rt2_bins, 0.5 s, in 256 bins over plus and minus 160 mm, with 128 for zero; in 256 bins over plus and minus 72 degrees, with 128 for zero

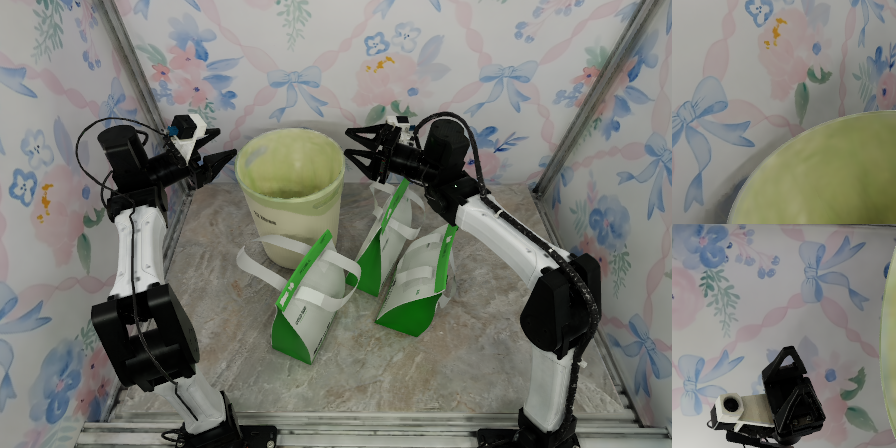R 466 60 416, 39 92 6, 6 4 -100, 50. L 465 320 413, 68 -73 -3, -69 -63 -35, 49. Camera -143 84 899, 64 1 -77, 1 -100 0

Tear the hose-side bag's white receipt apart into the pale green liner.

0 127 128 128 128 128 128 115 128 128 129 128 128 128 117
